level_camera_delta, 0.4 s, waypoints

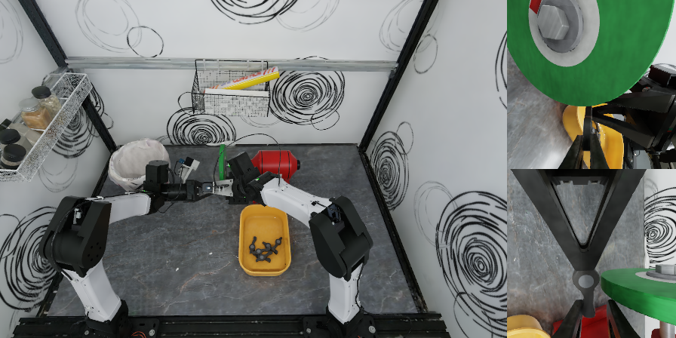R -79 732 530, -46 74 49, -1 -56 83, 25. L -133 730 518, 93 28 25, 37 -82 -44, 8. Camera 883, 1 76 64, 100 -1 0

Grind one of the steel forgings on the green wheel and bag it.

R520502476481519505501 L450480480496490508492
